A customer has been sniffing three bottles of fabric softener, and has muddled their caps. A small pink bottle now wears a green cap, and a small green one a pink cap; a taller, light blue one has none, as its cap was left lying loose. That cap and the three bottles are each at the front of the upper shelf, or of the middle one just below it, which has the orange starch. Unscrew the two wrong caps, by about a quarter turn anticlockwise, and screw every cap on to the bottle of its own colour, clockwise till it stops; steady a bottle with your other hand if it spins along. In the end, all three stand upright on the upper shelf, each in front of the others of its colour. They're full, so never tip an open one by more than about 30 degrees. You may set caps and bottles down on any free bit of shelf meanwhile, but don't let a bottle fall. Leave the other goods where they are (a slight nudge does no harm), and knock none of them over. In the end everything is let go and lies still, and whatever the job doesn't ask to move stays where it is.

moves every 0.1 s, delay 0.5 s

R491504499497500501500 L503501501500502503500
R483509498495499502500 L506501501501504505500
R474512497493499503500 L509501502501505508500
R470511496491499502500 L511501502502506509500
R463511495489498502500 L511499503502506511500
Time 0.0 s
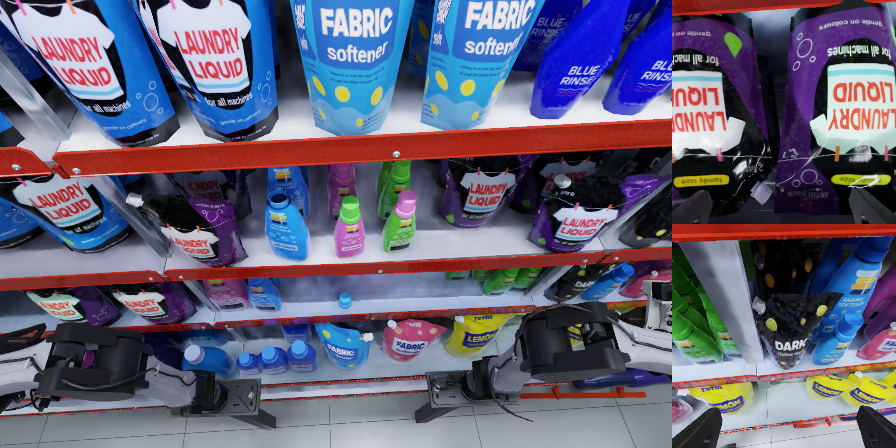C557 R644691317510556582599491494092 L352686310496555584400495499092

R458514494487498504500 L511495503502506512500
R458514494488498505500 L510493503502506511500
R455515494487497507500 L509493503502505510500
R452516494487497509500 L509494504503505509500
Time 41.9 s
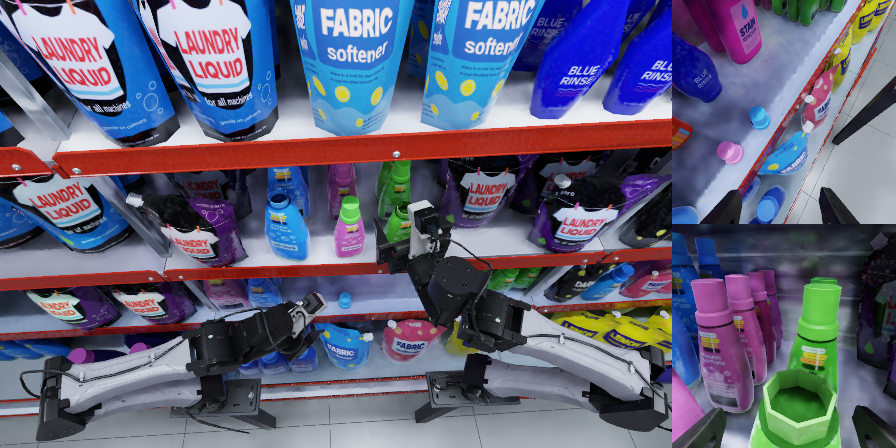C557 R523641346472502596596496528087 L483702312563566540550505413052

R506496469498506498500 L506458465501536498500
R491499476497507497500 L504463467501533497500
R480503484497509497500 L502466469500531497500
R469510490497509495500 L501471471500528496500
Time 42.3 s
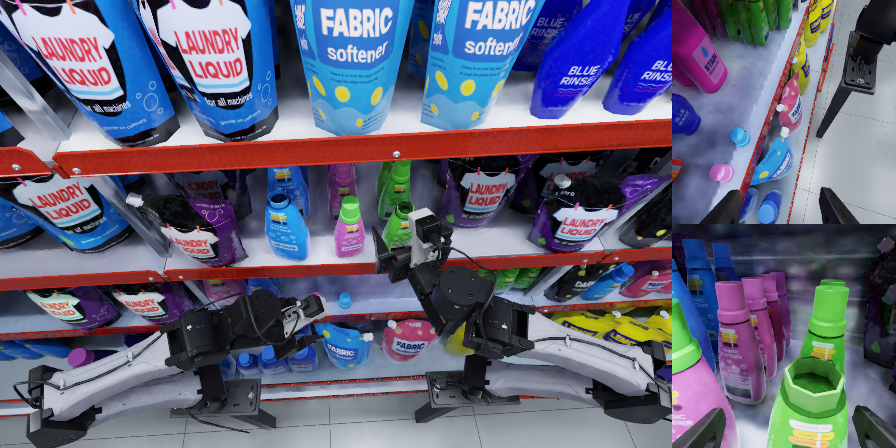C557 R522640338467501594594497533087 L485687307573564523525506403052

R475514493498507495500 L500478477500522496500
R481512496498506498500 L500478478500520495500
R486508498498505500500 L500479480499519496500
R485504498498504502500 L501476481499518495500
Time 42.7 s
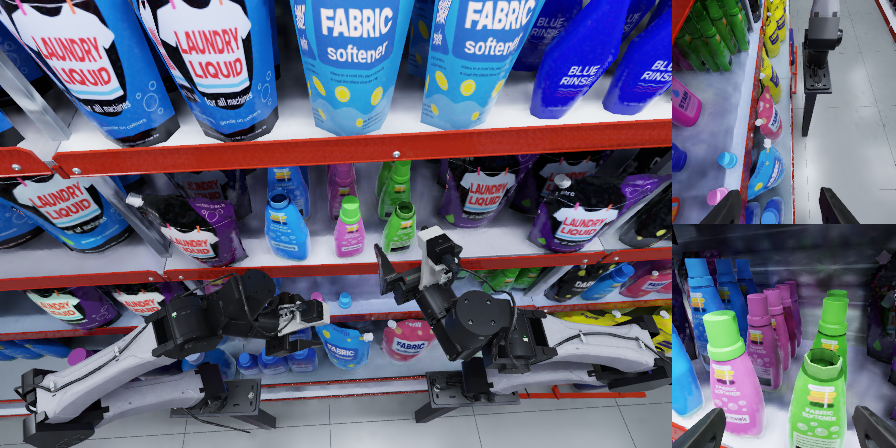C557 R520634329466501594594500534087 L487677301576565503499507400052

R483508498499504500500 L501477483500517494500
R486510498499503499500 L499481483499515495500
R493507498499503499500 L499482484499514495500
R498503498499503501500 L500482485499513495500
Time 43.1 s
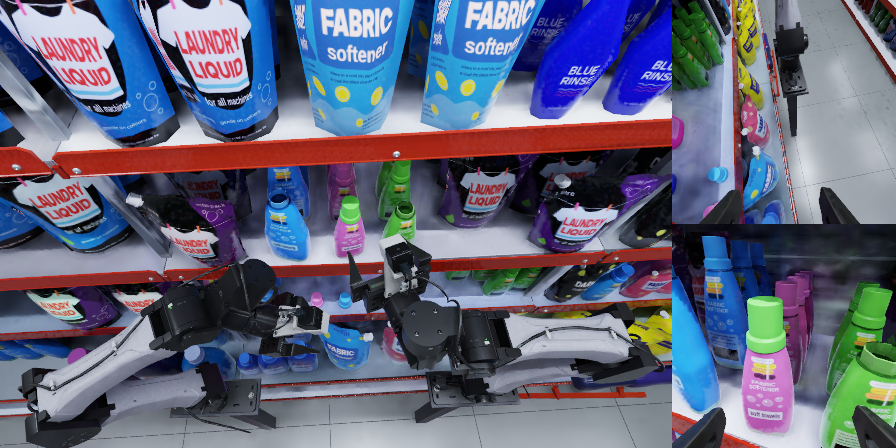C557 R510637327469505595595495531087 L487672297576565492483507402052

R501503498500503500500 L500482486499512494500
R501506498500503499500 L500482487499512494500
R501507498500503498500 L500482487499512494500
R501507498500503498500 L500482488499511494500
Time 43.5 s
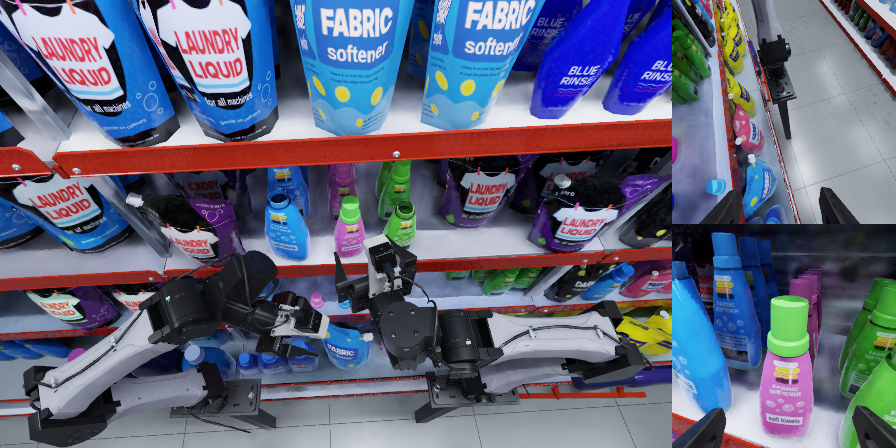C557 R505639327470506595595495531087 L488668294575564484474508404052

R500507498500503498500 L500485489498510495500
R500506499 L499488490498508495500
R500504500 L499489491498507496500
R501502500 L499490491499506496500
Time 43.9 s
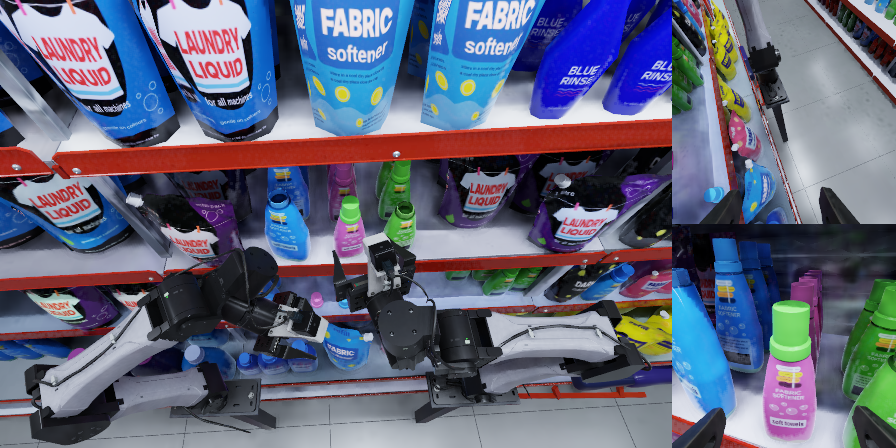C557 R505638327470506595595497530087 L488666293575563480468508406052

L500490492499506495500
L500489492499506495500
L500490493499505496500
L500492495499504497500
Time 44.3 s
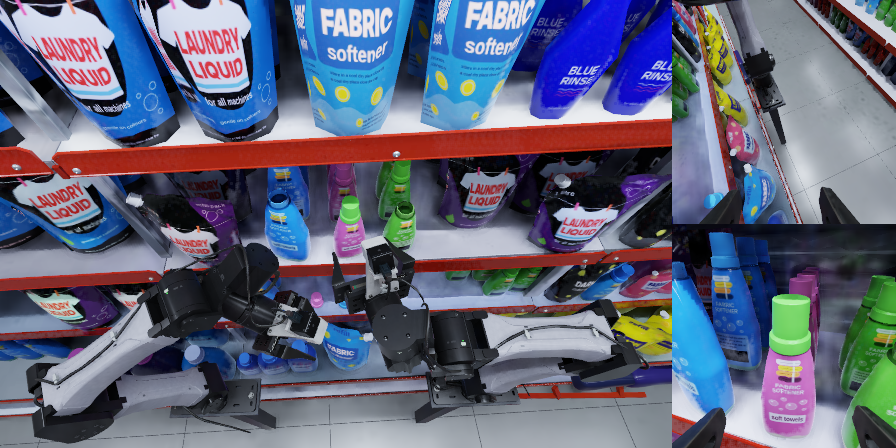C557 R505639327472506596596496528087 L488665292575562477464508407052

L500497497499502498500
hold
hold
L500502500
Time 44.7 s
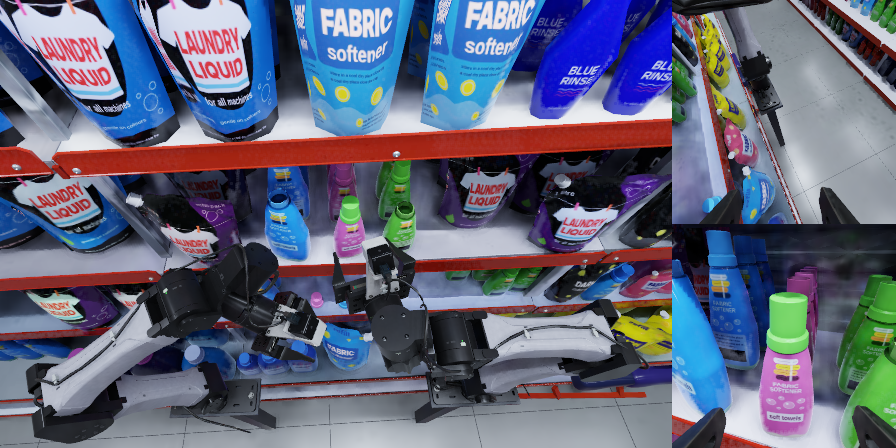C557 R505639327473506596596496527087 L488663291575561475462509408052

L500502501
L500502501
L500502501
L500502501
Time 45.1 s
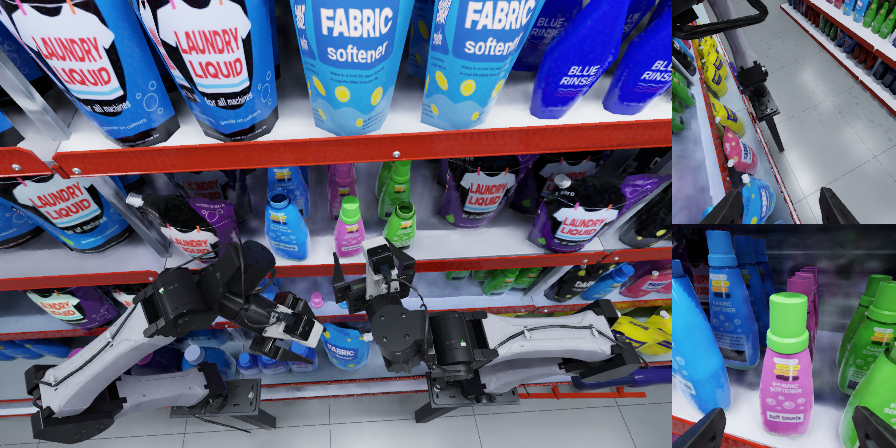C557 R505639327473506596596496527087 L488661290576559472460509409052

L500503501
L500502501
L500502501
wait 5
R496503507
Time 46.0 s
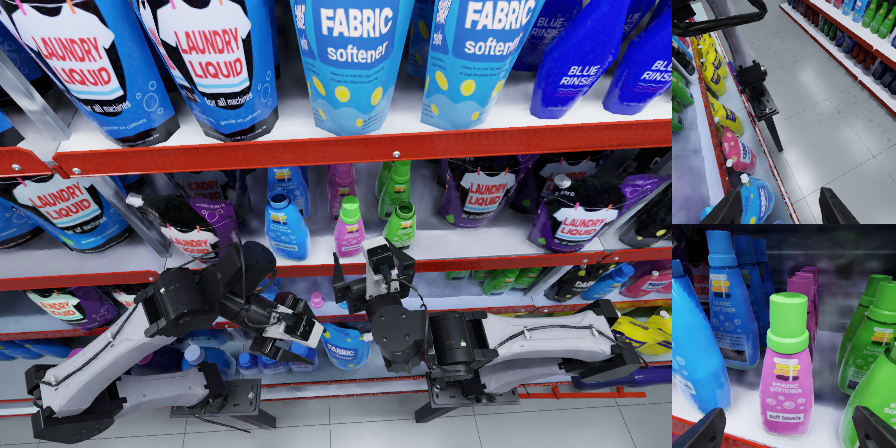C557 R505639327473506596596496527087 L488662290576559472460509409052

R492505514
R489506521
R487505526
R487501525500497502500
R488498522500497503500
R489497519501496503500
R490496514501497503500
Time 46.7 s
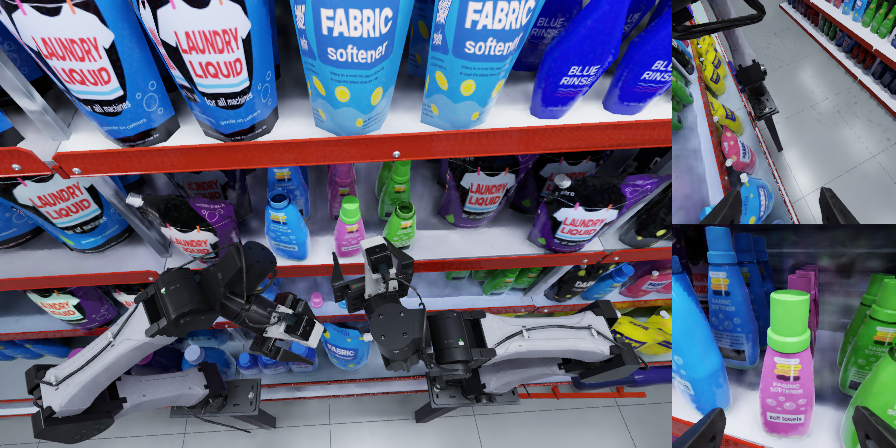C557 R504641330474507596596494527087 L488662290576559472460508409052

R492496512501497503500
R493495511501497503500
R494495512501498503500
R495495513501498502500
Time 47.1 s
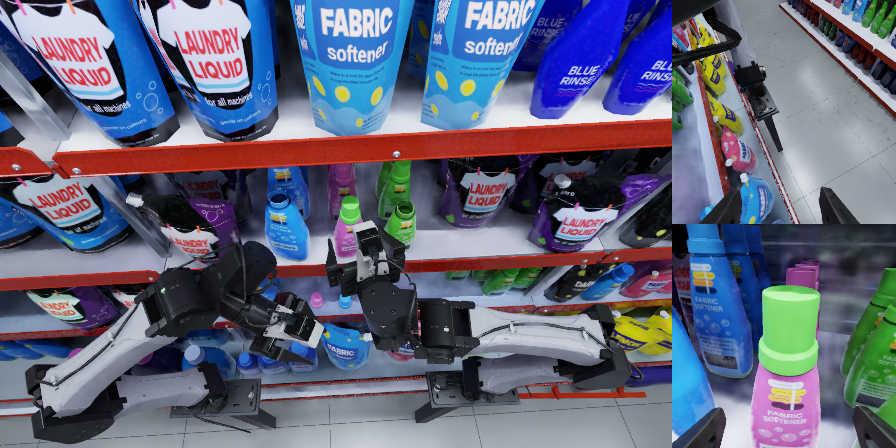C557 R502642337474508596596494526087 L488662290576559472460508409052

R495495512501498502500
R495494511501498503500
R496493508501498503500
R496492506501498504500
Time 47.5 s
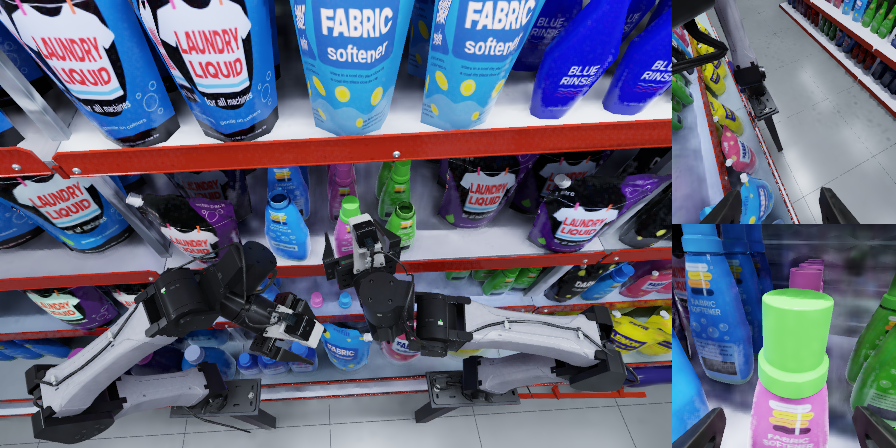C557 R501643340474508596596494527087 L488662290576559472460508409052

R497491504501499504500
R498491504502499504500
R498491504502499504500
R498491504502499504500
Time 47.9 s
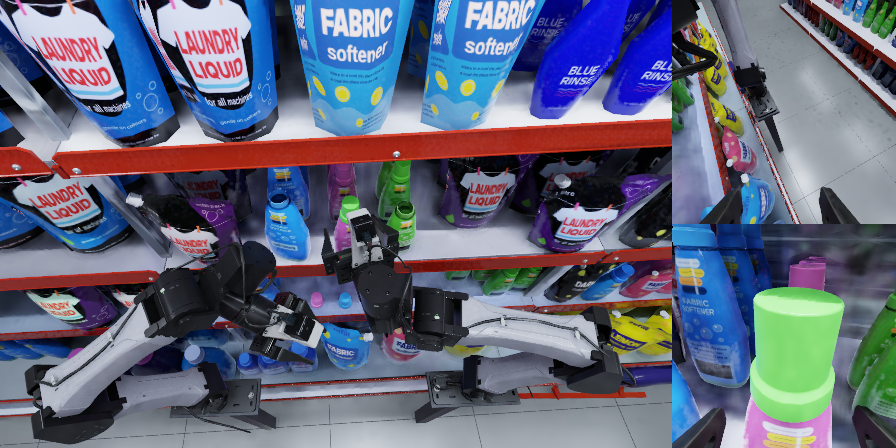C557 R501644342473508596596493527087 L488662290576559472460509409052

R499493503501499503500
R499495502
R499497501
R500497500
